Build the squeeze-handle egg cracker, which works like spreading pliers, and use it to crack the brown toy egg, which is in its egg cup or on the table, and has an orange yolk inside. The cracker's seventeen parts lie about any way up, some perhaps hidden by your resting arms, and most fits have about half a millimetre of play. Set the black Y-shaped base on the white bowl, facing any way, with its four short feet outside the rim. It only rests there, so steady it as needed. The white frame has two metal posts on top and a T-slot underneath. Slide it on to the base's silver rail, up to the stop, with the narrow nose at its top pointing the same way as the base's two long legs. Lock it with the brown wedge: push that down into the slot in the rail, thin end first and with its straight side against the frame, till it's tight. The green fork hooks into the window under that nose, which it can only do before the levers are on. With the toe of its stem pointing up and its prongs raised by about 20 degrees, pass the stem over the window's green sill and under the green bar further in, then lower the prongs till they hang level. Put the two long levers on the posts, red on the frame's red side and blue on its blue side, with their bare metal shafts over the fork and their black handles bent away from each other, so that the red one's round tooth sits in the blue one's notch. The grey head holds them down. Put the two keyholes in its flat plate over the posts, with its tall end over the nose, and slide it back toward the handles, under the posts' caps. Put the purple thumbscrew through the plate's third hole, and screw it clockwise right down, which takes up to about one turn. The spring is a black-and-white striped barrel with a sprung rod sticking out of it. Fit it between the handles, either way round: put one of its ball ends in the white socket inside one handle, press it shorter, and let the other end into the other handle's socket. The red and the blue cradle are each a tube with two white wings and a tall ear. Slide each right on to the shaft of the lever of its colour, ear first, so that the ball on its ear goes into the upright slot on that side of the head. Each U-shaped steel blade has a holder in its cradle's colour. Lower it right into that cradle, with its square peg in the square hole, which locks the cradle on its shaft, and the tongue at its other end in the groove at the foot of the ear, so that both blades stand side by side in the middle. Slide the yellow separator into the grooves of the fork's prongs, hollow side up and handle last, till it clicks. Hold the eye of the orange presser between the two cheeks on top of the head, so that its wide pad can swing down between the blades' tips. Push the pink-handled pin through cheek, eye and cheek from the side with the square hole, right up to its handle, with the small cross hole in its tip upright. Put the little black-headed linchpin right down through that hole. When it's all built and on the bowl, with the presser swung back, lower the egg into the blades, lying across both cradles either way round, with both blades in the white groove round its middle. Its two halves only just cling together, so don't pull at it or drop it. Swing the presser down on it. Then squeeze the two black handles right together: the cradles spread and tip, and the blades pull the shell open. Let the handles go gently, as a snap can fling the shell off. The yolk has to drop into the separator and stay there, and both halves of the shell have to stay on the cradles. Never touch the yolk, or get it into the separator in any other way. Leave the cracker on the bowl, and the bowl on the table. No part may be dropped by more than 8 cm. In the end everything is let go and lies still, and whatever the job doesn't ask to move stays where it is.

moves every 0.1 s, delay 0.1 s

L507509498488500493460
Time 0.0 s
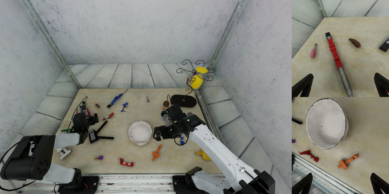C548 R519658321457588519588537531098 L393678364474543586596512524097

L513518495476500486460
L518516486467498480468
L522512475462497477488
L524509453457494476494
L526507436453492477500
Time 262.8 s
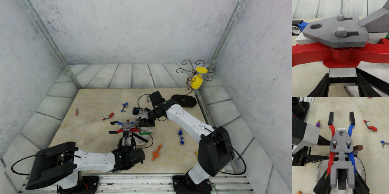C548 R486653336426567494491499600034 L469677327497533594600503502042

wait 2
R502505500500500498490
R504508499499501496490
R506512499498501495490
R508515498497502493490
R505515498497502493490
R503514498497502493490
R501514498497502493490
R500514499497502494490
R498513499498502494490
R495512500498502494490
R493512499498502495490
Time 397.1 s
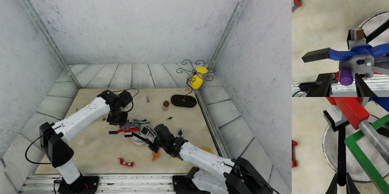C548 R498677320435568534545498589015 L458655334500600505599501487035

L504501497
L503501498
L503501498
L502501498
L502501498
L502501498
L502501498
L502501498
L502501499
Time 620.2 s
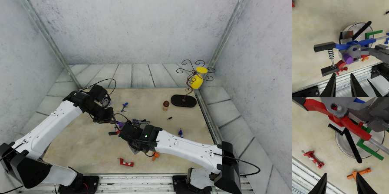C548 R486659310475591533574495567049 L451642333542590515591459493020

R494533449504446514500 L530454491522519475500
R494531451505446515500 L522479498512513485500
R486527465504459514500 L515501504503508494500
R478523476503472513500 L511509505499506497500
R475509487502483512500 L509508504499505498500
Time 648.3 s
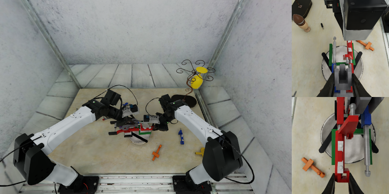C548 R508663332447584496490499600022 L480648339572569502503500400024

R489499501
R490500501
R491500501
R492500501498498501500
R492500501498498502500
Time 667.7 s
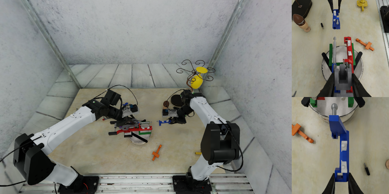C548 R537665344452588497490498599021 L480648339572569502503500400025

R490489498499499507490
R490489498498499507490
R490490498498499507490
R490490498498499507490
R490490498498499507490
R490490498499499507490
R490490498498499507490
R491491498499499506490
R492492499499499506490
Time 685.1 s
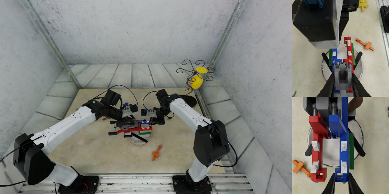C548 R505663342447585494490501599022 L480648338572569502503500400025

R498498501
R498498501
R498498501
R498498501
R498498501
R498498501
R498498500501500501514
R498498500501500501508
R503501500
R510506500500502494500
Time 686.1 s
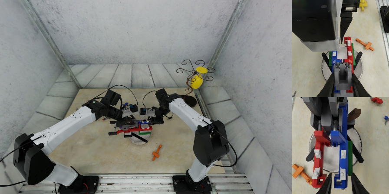C548 R502661342441581493487499599032 L480648338572569502503500400025

R513508501500503492500
R514509501500503491500
R515509501500503491500
R515510500500503491500
R515510500500503490500
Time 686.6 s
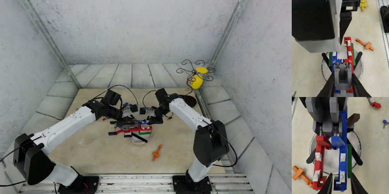C548 R501660342440579493487499599030 L480648338572569502503500400025

R516510500500503490500
R516511500500503490500
R516511500500503490500
R516511500500503490500
R516511500500503490500
R516511500500503490500
R516511500500503490500
R515510500500503491500
R513509499500503492500
R510507499500502494500
R509506499499502495500
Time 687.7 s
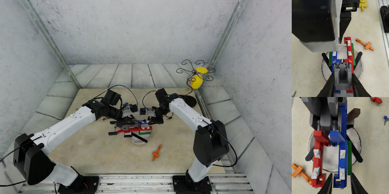C548 R502661342443582494488499599030 L480648338572569502503500400025

R509506499499502495500
R508505499499502496500
R507505499500501496500
R507505499500501496500
R507505499500501496500
R507505499500502496500
R507505499500502496500
R507505499500502496500
R507505500500502496500
R507505500500502496500
R507505500500502496500
R507504500500502497500
R507504500500502497500 L500500500500500500514
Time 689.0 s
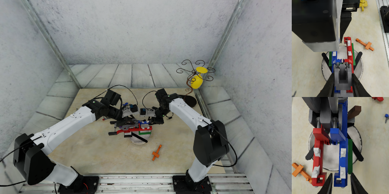C548 R503662342444583494488499599030 L480648338572569502503500400025

R506504499500501497500 L500500500500500500514
R504503499 L500500500500500500513
R504502499
R505502499
R505502499
R505502499
R504502499
R504502499
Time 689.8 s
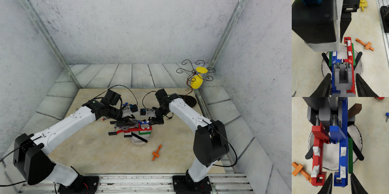C548 R503662342445583494488499599030 L480648338572569502503500400037

R504502499
R503502499
R503502499
R503502498
R503502499
R503501499
R503501499
R503501499
R503501499
R503501499
R503501499
R502501499
hold
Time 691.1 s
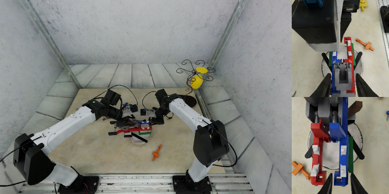C548 R504663342446584494488500599030 L480648338572569502503500400037

hold
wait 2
R507488500 L489490499
R514477500 L479480499
R519465502 L472472500499499501490
R520457503 L469465504499496501490
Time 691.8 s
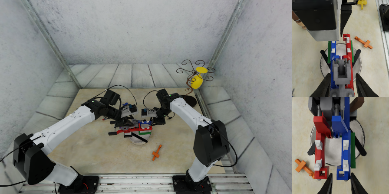C548 R506661341447585493490502599030 L477647338571571501504497400035

R512467500502498501500 L471475510493485505495
R506480496 L472490516486474510500
R501491494 L470507522481464513500
R499494497 L467521528478457516500
R498493500 L463531532478453517500
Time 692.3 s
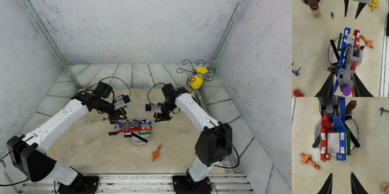C548 R511653342447585494490501600030 L467642344564576508528486405028

R498493502502499502500 L461532533480450517500
R498493502502499502500 L458529533483449516500
R497493502502499502500 L457527533486447516500
R497493502502499502500 L455526533489446515500
R497493502502499502500 L453527532491446516500
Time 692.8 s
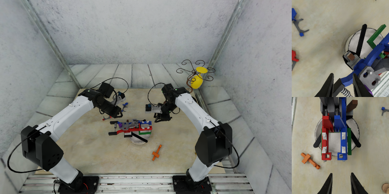C548 R511653342448585493490502600030 L455655352540590516578476442028

R497493502502499502500 L451527530494445515500
R497493502502499502500 L450526530497444516500
R497493502502499502500 L450526528500444516500
R498493502502499502500 L450528526502444516500
R498494502 L457531523504457513500
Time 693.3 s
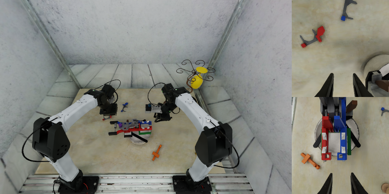C548 R511653342447585494490501600030 L441666359510597522599489503028

R498496501 L464534520504470510500
R498497500 L475524513504482508500
R498497500 L483512510504490506500
R498498500 L489502508504494505500
R498498500 L490499506503496505500
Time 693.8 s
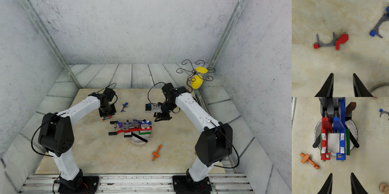C548 R511652343447585494490500599030 L434676363497597524595495532028

R498498500 L490500504502497505500
R498498500 L490500503501497505500
R498498500 L490500502501498505500
R498498500 L490500502501498505500
R498498500 L490500502501498505500
R498499500 L490500502501498505500
L490500502501498505500
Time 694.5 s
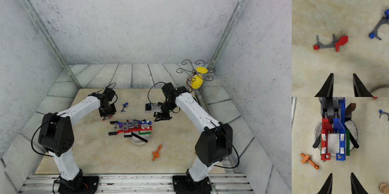C548 R511652343447585494489500599030 L434676364496597525594495533028

L491500502501498504500
L493500501501498503500
L496501501
L497501500
L498501500
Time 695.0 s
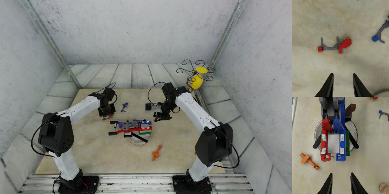C548 R511651343446584494489500599030 L432675364493596526594498534028

hold
hold
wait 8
L498514504
L497525507
L497529508499499499500
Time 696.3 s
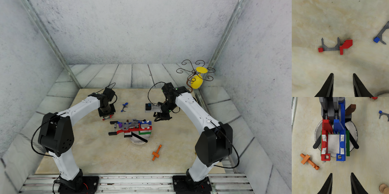C548 R511651343446584494489500599030 L431677365492596526594498535028

L498527509
L500521510
L502516509
L502515507
L502513506
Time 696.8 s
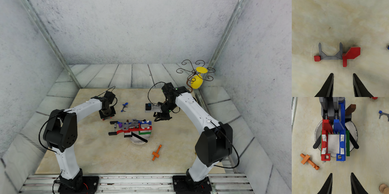C548 R511651343446584494489500599030 L430687367491596525593499537028

L502509504
L503508504
L503509503
L502511502
L502512502
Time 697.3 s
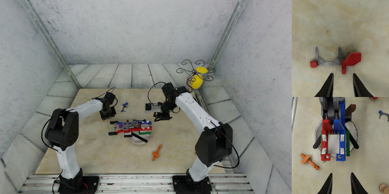C548 R511651343446584494489500599030 L429690368491596526593498538028

L502510501
L503507502
L503504501
L503503500
L503503500
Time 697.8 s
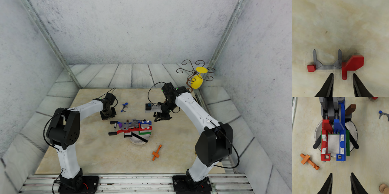C548 R511651343446584494489500599030 L429692369491596526593498538028

L503503500
L503503499
L503503499
L503503499
L503503499
L503503499
L503503499
L503502499
L502501500
hold
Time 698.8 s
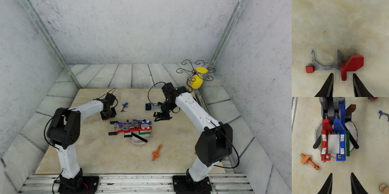C548 R511651343446584494489500599030 L429693369492596526593498536028

hold
hold
L501499500500500499472
L501499500500500499472
L500499500500500500490
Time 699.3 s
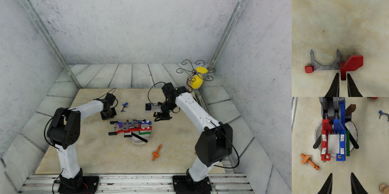C548 R511651343446584494489500599030 L430693369492596525593498536009

L500499500500500500494
L500499500500500500494
L500499500500500500494
R507490505495514504511 L500485500
R514481511490528508511 L500472500
R520471515486540512507 L511461504503503499494
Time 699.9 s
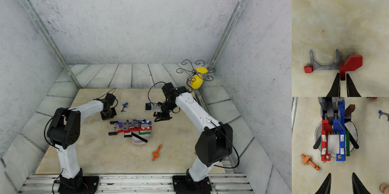C548 R511651343445583495494502600038 L430693368492597524593498536007

R522464516484545515500 L522454509507506497494
R519459515483546517500 L544452514514514493494
R518459515482546519500 L563452516519521489494
R519457516481545521500 L579450517523526486494
R520455516481545523500 L585449519526528485494
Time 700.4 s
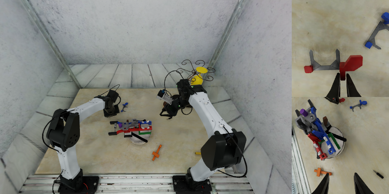C548 R522641349435575512545526585042 L440684371501595532597492523007

R519454515482544524500 L585448514526528484494
R517455514482542525500 L584446510526528484494
R505468514487531520500 L583442503526528483494
R494483516492520515500 L582437499527528483494
R491492514497511509500 L581433491528528482494
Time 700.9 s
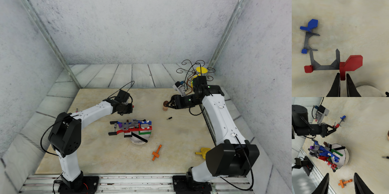C548 R531629354429563532570557544042 L470674373530583547595475484007

R492495511500506505500 L580429486528527482493
R496492509503503503500 L577426480528527481493
R497492507504502502500 L575423476528527480493
R498493506504501501500 L570421470528527480493
R498493505504500501500 L568419465528526479493
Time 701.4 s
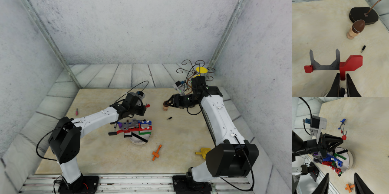C548 R530629356428561534569562536042 L498661366559563550579468447007

R498493505504500501500 L548431474522519483493
R498493505504500501500 L528445485517511487493
R498493505504500501500 L512457494512506490493
R498493505504500501500 L504462499509502492493
R498493505504500501500 L503465498508502492493
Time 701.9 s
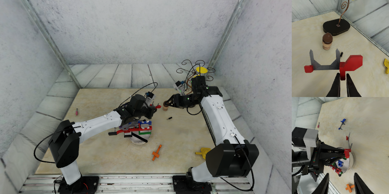C548 R530629356428560534569563536042 L512651359574549546564470429007

R498494505504500500500 L503465498507502492493
R499495504504500500500 L503465498507502492493
R499496503503500500500 L502465498507502492493
R499496502 L502465498507501493493
R499497501 L502465498507501493493
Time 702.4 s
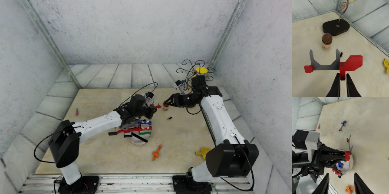C548 R529628357428559535569562537042 L512651359575549545563470428007

R499497500 L502465499507501493493
R499497500 L502465499507501493493
R499497500 L502465499507501493493
R499497500 L502465499507501493493
R499497500 L502466499507501493493
R499497500 L502468499507501493493
R500497500 L503476499505501494493
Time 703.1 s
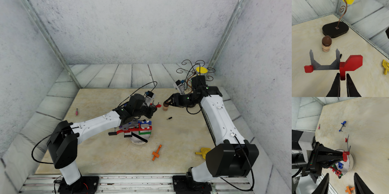C548 R529628357428559535569562537042 L512647359576546546562471428007

R500497500 L503486499503501496493
R500498500 L502491499502501498493
L502492499
L502492499
L502492499
L502492499
L502492499
L502493499
L502493499
L502493499
L501494499
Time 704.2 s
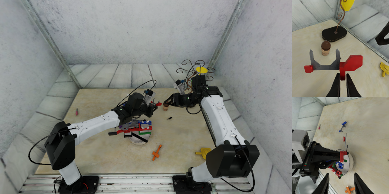C548 R529627357427559536569562538042 L513644359577543547561471426007

L501494499
R493507503 L501494499
R487513506499500501500 L501494499
R485518507 L501494499
R488519508 L501494499
R491517510 L501495499
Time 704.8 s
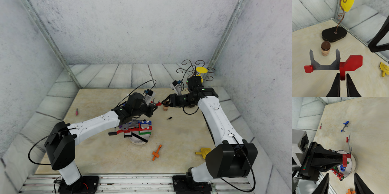C548 R525630358426558534567563539042 L513644359577542547561471426007

R493515510 L501496500
R495515509499503499500 L501498500
R499514508498503498500
R499515508498503498500
R499515508498503498500
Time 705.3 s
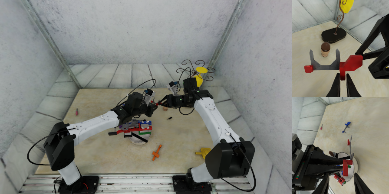C548 R521632359425556535566564540042 L513643359578541547561471426007

R497517508498502498500
R498517507498502497500
R500515507498502497500
R502515506497502497500
R504516505497503497500
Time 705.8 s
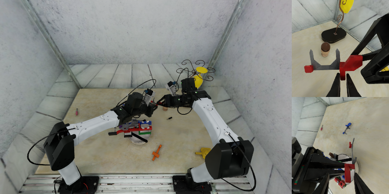C548 R519632360425556535566563541042 L513643359578541547561471426007

R504515505497503497500
R504515505497502498500
R503514505497502498500
R503514504497502498500
R503514504497502498500
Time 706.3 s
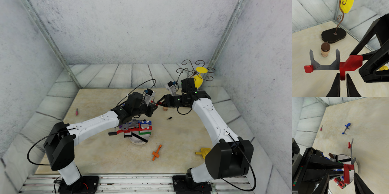C548 R519633360425556536566563540042 L513643359578541547561471426007

R503514504497502498500
R503514504497502497500
R503514504497502497500
R503514503497501497500
R504513504497501498500
R504513504497502498500
R504513504497502498500
R504513504497501498500
R504513504497501498500
R504513504497501498500
R504513504497502498500
R504513504497501498500
R503513503497501498500
R503513503497501498500
R503512503497501498500
R504512503497501498500
R504512503497501498500
R504512503497501498500
R503512503497501498500
R503512503497501498500
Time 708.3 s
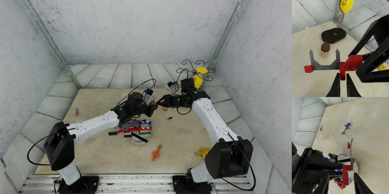C548 R519633361425556536566564539042 L513643359578541548561471426007

R503510502498501498500
R503508501498501498500
R503508501
R503508501
R503508501
R503508501
R503507501
R503507501
R502506500
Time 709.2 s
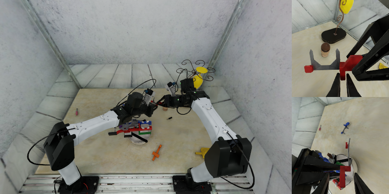C548 R519635361426557535567563538042 L513643359578541548561471426007

R501505499
R501504499
R501504499
R501504499
R501504499
R501504499
R501504499
R501504499
R501504499
R501504499
R500503499
hold
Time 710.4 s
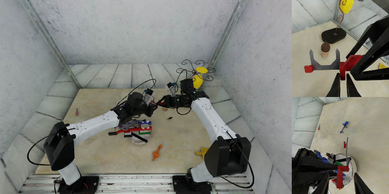C548 R519636361426558535568563538042 L513643359578541548561471426007

hold
hold
R501500500500500500460
R501500500500500500460
R500500500500500500481
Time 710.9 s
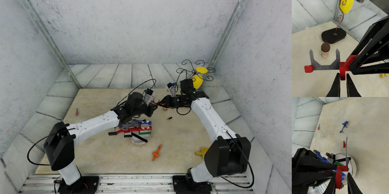C548 R519636361426558534567564538013 L513643359578541547561471426007

R502500501500501499493
R502500501500501499493
R502500501500501499493
R502500501
R502501501
R502500501
R502501501
R502501501
R502500501
R502500501
R502500501
R502500501
R502500501
R502500501
R502500501
R502501501
R502500501
R502500501
R502500501
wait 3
L500499500500500499518
L500499500500500499518
L500500500500500499513
R496497499 L499502499
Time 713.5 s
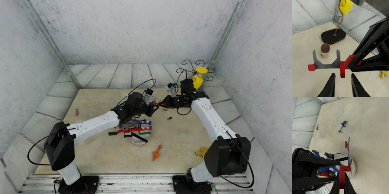C548 R520637361428560535569563536007 L513642359578540548560471425023

R495496500502498502494 L498505498
R495496500502498502494 L498508498497500502500
R496496500502498502494 L497508498497500503500
R496496500502498502494 L497509498497500503500
R496496500 L497508498497499503500
R495496500 L497509498497499503500
R495496500 L497509498497499503500
R496496500 L496509499497499503500
R497496500 L496509499497499503500
R496496500 L496509499497499503500
R496496500 L497509498497499503500
R497496500 L497509498497499503500
R497496501 L497509498497499503500
R497496500 L496509499497499503500
R497496500 L496509499497499503500
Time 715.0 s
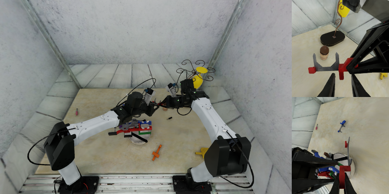C548 R521637361428560535570562536008 L514641359579538548559471425023

R497496500 L497508499497499503500
R496496500 L497508498498499502500
R496496500 L497507499498499502500
R497496501 L497507499498499502500
R497496500 L497507499498499502500
R497496500 L497507499498499502500
R497496500 L497507499498499502500
R497496500 L497507499498499502500
R497496500 L497507499498499502500
R497496500 L498506499
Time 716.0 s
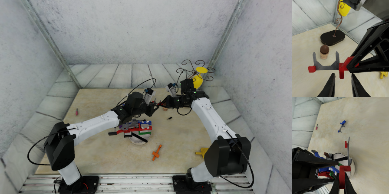C548 R521637361428560535569562536008 L514641359579539547559471425023

R497497500 L498506499
R497497499 L498505499
R498498499 L499503499
L499502499
hold
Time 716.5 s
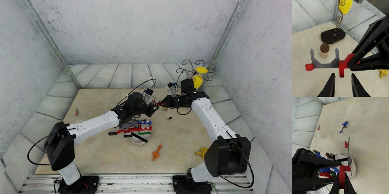C548 R520636361426558535568563538008 L513642359578540547560471425023

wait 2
R514504502507496487493 L488494492
R529509504514491475493 L478487484
R538513502518483467493 L468475470508496500500
R541519498519476464493 L465462462518492499500
R536527489517468467493 L466468451528488501500
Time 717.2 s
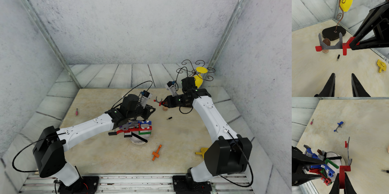C548 R524636362434565537572543554008 L506640353577541549562472427023

R529530480514461471493 L473475445535487504500
R515527472513456481493 L481500446536489509500
R505522466513452489493 L484517453535490512500
R491515459513452501493 L493533462531493514500
R480511451512452511493 L500541465528497515500
